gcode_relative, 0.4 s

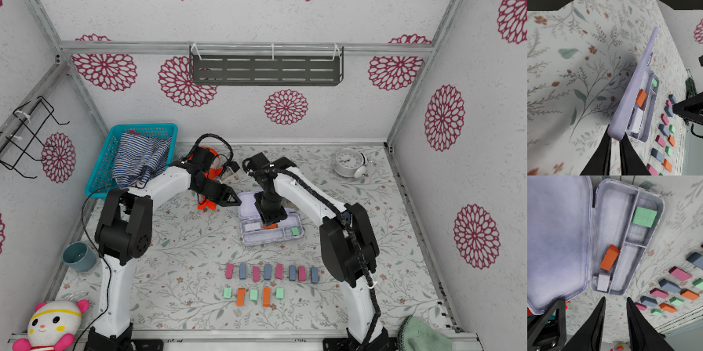R 345 -65 92, 2 12 -99, -93 -37 -6, 29. L 431 32 63, 1 -72 -69, -64 -53 55, 11. Camera -111 -50 875, 63 -1 -78, -1 -100 0

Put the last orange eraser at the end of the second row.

T1 G91 G1 X18.1 Y1.2 Z-27.8 A-1.9 B-0.1 C-5.3 S29.1
T2 G91 G1 X0.0 Y0.0 Z0.0 A0.0 B0.0 C0.0 S5.9
